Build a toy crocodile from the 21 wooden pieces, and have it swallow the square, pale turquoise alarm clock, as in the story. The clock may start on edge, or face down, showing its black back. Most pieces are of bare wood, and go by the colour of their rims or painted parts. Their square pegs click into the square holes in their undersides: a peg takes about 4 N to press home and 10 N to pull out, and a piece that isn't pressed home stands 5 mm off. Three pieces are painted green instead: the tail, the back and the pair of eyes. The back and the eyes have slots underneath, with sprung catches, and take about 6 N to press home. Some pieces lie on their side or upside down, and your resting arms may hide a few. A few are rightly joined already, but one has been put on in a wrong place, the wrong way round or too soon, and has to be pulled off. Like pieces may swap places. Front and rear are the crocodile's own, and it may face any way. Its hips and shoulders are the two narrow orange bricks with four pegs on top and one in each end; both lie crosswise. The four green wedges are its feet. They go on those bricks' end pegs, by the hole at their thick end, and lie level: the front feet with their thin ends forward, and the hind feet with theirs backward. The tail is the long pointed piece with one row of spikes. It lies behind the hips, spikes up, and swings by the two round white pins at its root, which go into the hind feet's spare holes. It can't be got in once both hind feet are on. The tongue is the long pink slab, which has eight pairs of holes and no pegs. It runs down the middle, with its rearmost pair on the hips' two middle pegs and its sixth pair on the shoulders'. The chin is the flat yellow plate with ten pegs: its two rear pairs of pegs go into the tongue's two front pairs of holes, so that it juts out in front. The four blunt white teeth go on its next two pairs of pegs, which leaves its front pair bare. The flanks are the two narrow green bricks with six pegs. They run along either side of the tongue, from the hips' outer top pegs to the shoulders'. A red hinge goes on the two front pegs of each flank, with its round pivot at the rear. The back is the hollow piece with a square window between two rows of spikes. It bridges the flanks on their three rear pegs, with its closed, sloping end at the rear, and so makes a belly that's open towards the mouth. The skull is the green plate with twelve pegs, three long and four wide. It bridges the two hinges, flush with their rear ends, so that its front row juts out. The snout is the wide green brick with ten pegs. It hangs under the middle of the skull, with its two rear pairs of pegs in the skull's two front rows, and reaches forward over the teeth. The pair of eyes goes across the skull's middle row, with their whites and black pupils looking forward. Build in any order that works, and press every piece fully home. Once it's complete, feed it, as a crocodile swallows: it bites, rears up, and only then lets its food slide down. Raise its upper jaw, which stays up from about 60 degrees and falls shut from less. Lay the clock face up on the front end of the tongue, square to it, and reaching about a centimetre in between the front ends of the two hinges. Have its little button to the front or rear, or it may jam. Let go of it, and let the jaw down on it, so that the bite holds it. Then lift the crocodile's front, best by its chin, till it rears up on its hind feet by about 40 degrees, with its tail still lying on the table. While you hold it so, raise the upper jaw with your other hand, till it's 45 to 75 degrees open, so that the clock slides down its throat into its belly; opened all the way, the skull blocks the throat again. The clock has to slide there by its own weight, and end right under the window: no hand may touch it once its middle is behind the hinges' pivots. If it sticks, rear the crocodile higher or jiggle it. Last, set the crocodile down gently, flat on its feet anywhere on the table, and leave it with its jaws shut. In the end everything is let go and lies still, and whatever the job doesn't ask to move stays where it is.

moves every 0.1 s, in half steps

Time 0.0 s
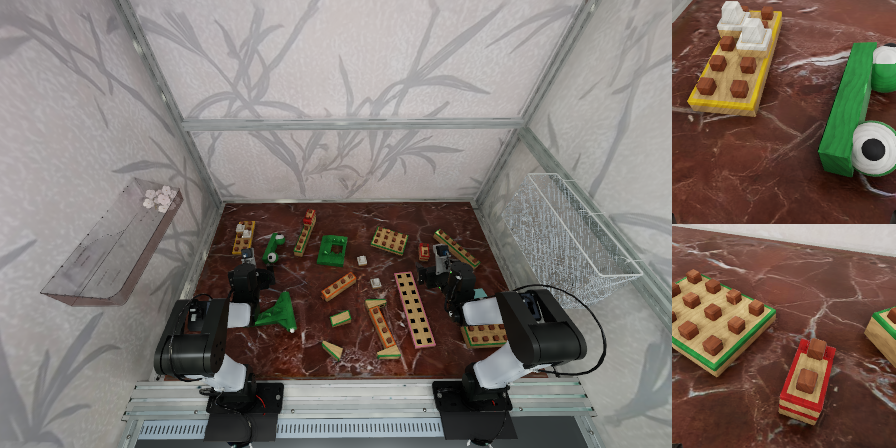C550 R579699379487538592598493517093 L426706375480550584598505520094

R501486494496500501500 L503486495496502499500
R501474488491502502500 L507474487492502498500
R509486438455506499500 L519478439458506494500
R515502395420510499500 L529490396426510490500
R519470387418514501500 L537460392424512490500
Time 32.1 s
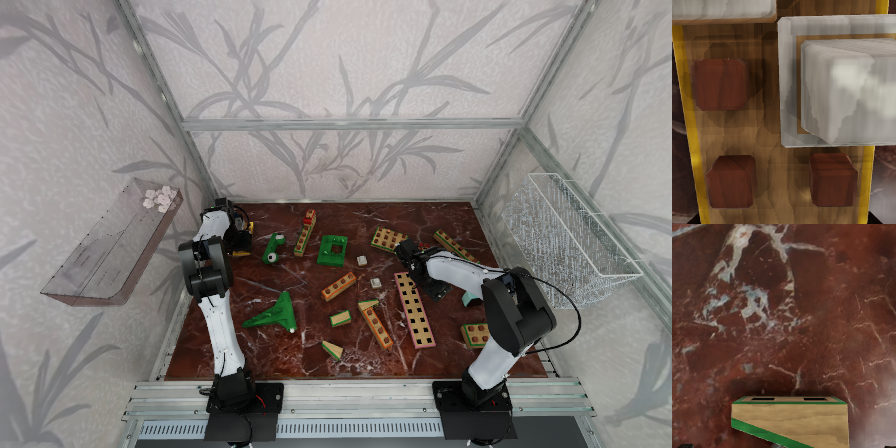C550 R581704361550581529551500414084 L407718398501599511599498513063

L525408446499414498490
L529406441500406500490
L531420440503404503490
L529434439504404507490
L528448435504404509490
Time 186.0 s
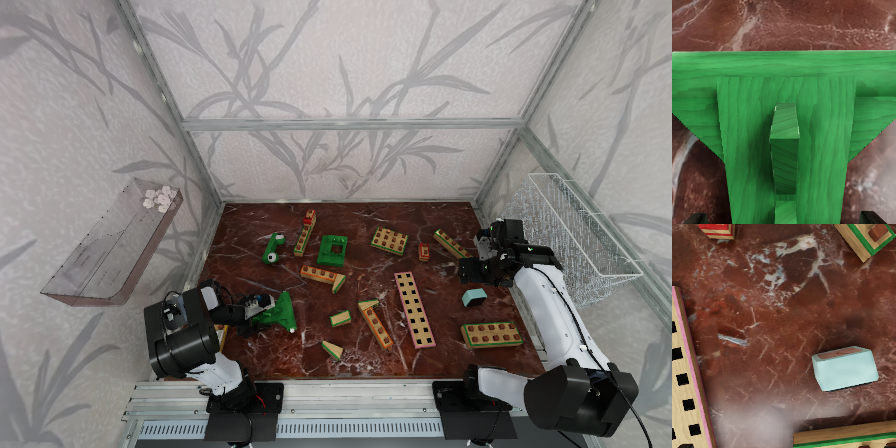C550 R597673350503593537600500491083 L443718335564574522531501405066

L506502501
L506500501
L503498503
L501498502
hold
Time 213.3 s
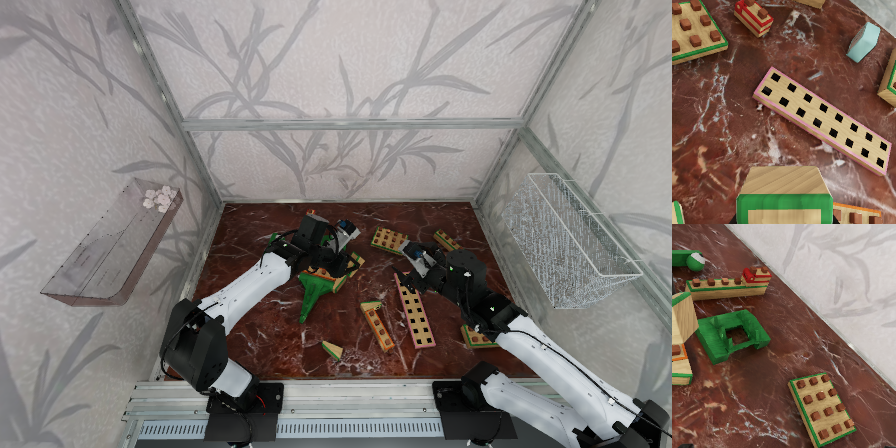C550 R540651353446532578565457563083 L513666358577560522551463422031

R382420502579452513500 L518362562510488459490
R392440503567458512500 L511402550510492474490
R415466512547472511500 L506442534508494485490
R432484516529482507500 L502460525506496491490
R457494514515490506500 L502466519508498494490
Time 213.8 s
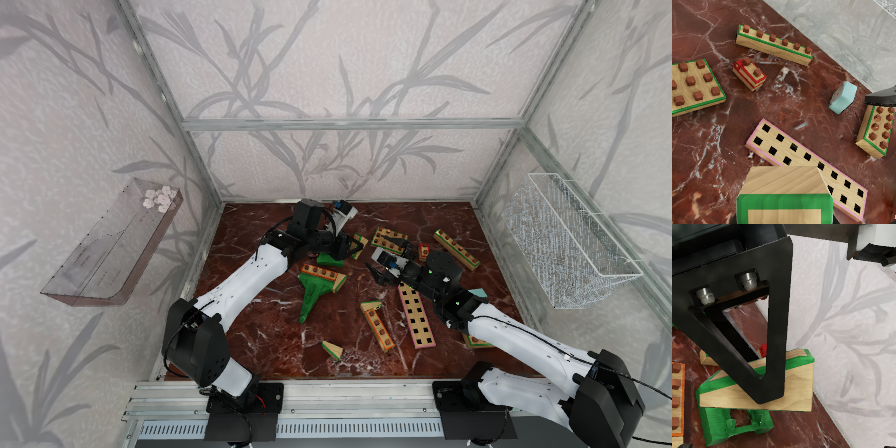C550 R522650355429514569551442564083 L514656363582551526550458424031

R472498512507496504500 L500464516510498494490
R486484505509498506500 L500466516510498494490
R491474502509498506500 L500466516510498494490
R494468501510500509500 L499470514510498494490
R496468499510500509500 L500480510507500496490
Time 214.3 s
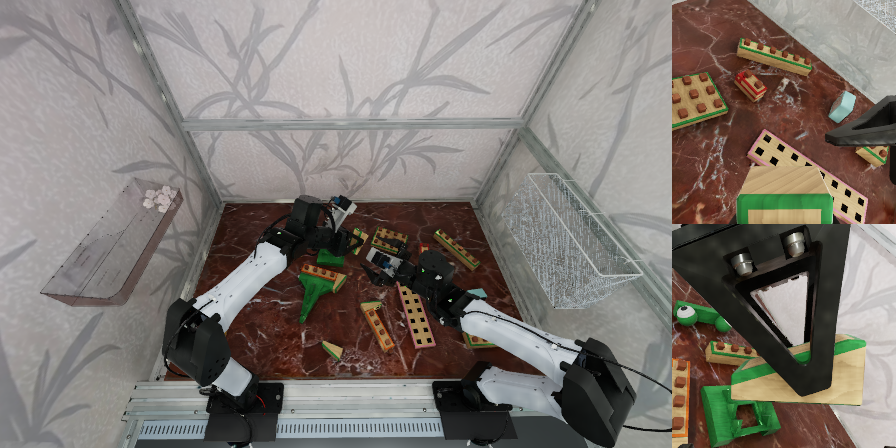C550 R520653356428515568550442565083 L514652365583548528550459424031

R496472499510500509500 L501490504
R496472499511500507500 L501494502
R498476500509500506500
R500484500505500503500
R502490500
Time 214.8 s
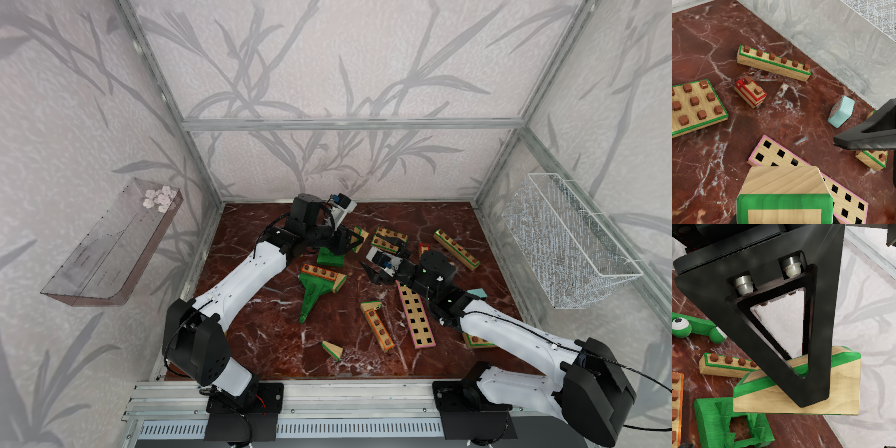C550 R519650356428510568551441563083 L515651366584547529549460423031

R502494500
hold
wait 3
R494494509500500502500
R486492517499502504500
R475494527
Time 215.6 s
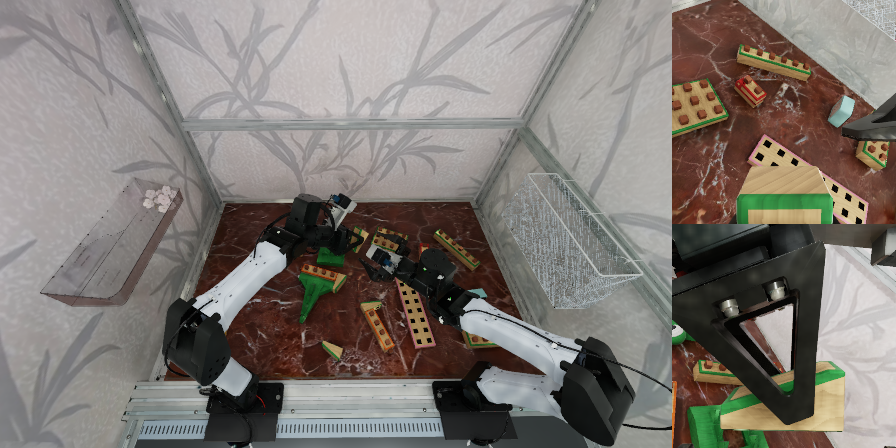C550 R518647357427508568552441562083 L515651366584547529549459423031

R467506535
R465516535
R467516533
R475516525
R481516520496500501500
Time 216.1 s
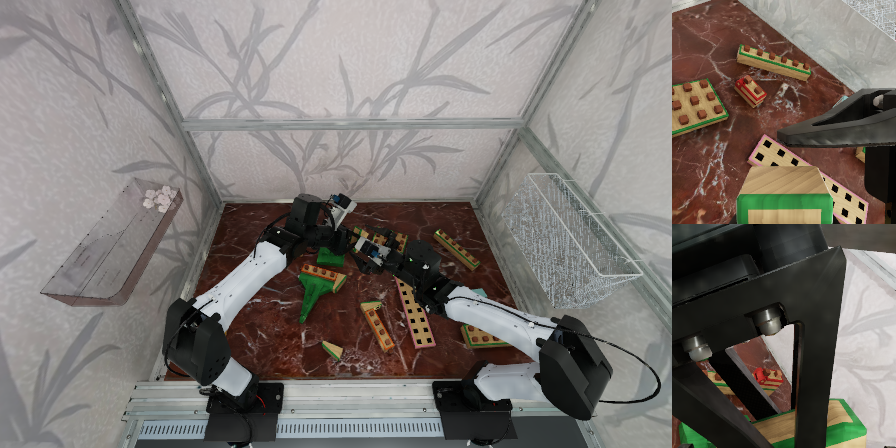C550 R512648363427509568551441562083 L515651366584547529549459423031

R489514512
R492512508
R495510505
R495512505
R495512505
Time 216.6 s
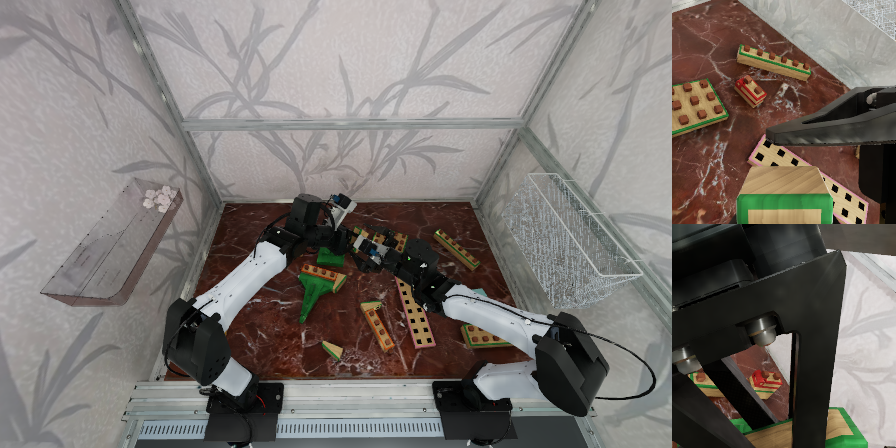C550 R512648364427508568551441562083 L515651366584547529549459423031

R495514505
R497514503
R498508501
hold
hold
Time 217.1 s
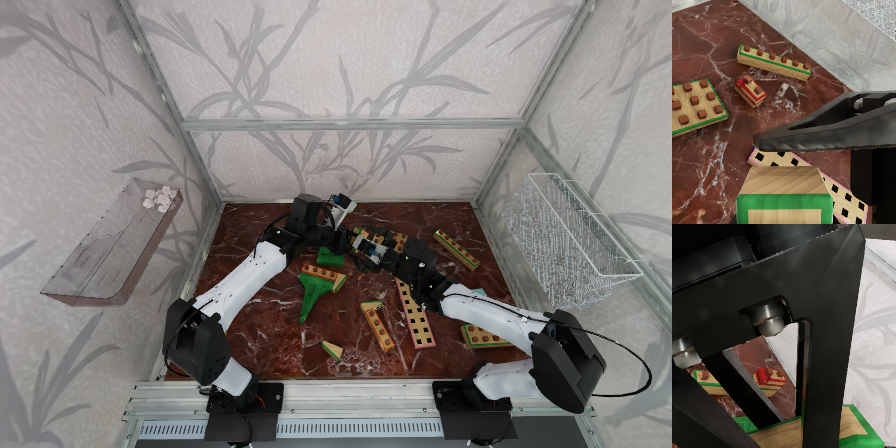C550 R511650364427510568551442563083 L515651366584547529549459423031

R500502500498500500460
R500502498500500500460
R500502498500500500460
R500500500500502500460
R500502500500502500460
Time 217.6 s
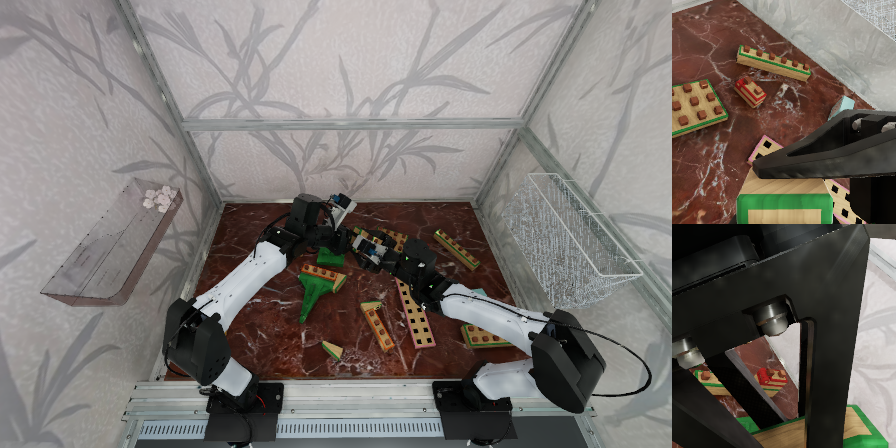C550 R511650364427510568551442564063 L515651366584547529549459423031

R500500500500500500460
hold
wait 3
L500500500500500500518
L500500502500502498518
L492494498500502498516
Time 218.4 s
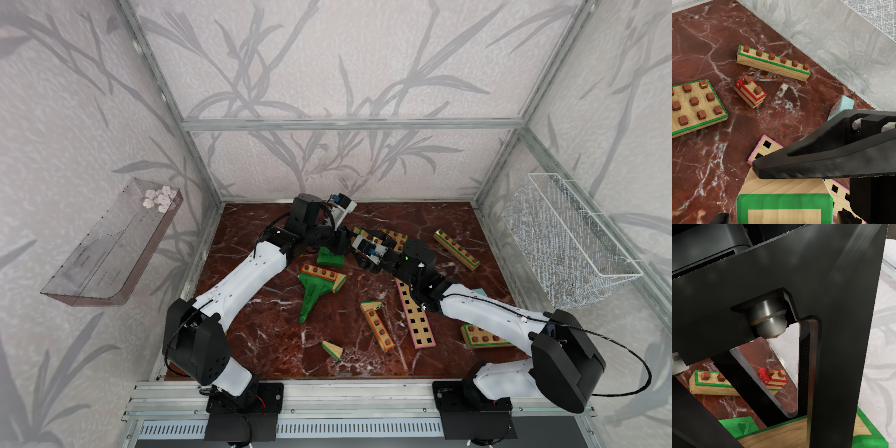C550 R511650364427510568551443564063 L515651366584547529549459423047

L483490496
L461484482498504500500
L444478466496506501500
R502508500496502499490 L422466448496512501500
R504512501494502499490 L404456438494514501500
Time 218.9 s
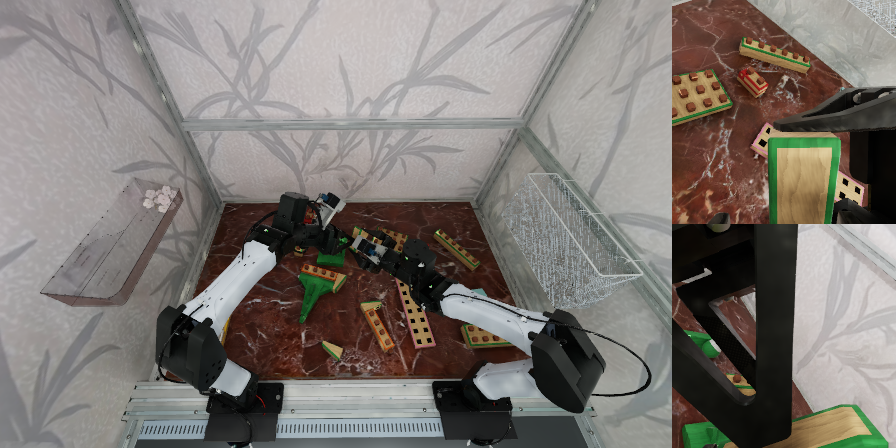C550 R511650364427510568551443564063 L507650364584548527548458423047

R500540492479502493490 L397448450496512499500
R498568483464502489490 L400444461499510498500
R491610463441502480490 L423450479502504499500
R486636447424502473490 L443458490505500497500
R481648436417506468490 L472474487
